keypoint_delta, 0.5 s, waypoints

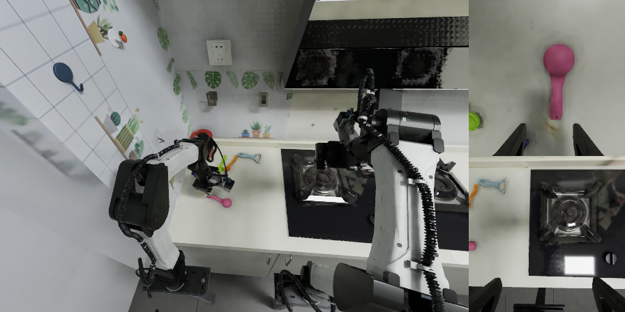R 262 417 333, 2 88 47, 100 2 -8, 94. L -117 658 402, 18 98 -2, -37 5 -93, 47. Camera 718, -3 75 66, 100 4 0

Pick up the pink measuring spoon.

L501504497498498494497504485
